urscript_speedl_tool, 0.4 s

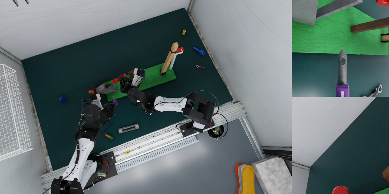R -127 923 340, -58 23 78, 57 80 18, 16. L -174 978 205, 43 59 68, 64 -73 23, 10. Camera 1093, 0 97 25, 100 0 0

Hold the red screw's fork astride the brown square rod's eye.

speedl(in_tool([0.001, 0.001, 0.000, 0.00, 0.00, 0.00]), a=5) # right
rq_move(255) # right
speedl(in_tool([0.000, 0.000, 0.000, 0.00, 0.00, 0.00]), a=5) # left
rq_move(255) # left
